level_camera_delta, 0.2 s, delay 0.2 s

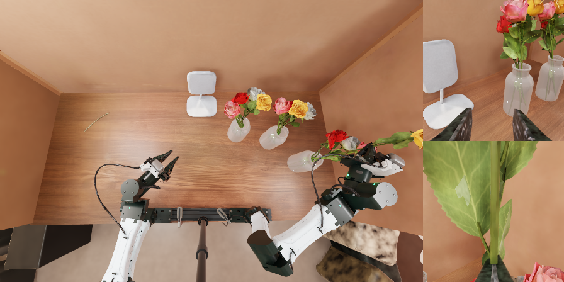R 540 542 123, 52 2 85, 85 8 -52, 1. L -120 695 112, 69 2 72, 72 -1 -69, 34. Camera 998, 4 97 24, 100 -4 0

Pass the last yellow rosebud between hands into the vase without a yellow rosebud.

R504552502500501501499 L500500500500500500501
